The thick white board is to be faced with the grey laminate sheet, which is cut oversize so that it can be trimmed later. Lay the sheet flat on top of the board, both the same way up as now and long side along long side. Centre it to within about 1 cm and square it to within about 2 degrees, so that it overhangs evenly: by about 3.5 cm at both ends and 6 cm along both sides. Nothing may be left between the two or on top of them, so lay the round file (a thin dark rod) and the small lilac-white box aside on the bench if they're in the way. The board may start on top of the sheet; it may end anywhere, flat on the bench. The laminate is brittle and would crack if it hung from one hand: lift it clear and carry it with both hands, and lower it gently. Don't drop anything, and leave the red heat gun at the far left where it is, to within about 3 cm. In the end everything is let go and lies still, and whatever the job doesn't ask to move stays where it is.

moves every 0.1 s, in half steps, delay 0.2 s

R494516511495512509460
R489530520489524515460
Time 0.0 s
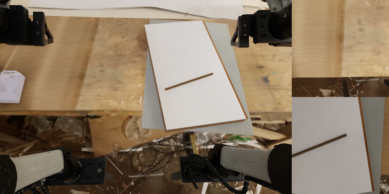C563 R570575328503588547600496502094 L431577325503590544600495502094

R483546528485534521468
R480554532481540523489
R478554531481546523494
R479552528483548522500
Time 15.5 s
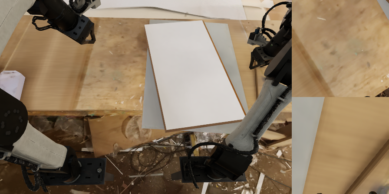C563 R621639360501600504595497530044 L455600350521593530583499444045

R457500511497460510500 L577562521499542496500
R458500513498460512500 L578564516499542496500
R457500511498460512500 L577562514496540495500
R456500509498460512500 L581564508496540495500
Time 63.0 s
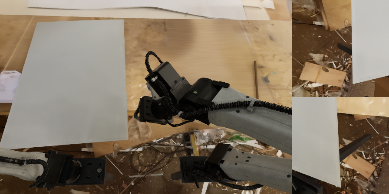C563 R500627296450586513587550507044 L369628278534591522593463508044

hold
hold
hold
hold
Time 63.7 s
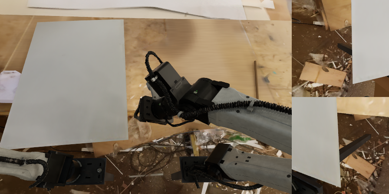C563 R500627296450586513586550507044 L369628277534591522593463508044

done
